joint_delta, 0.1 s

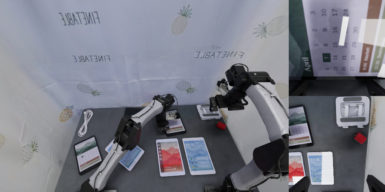R joints -2 94 102 -85 0 -3, 327 -321 247, 22 0 -98, 0 -100 0, 91. L joints -42 152 141 -74 4 40, 383 -48 14, 1 -10 -100, -99 -13 0, 92. Camera -76 54 812, 67 0 -74, -3 -100 -3

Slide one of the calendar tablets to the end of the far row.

R497492505488494493501 L495516529487495490500
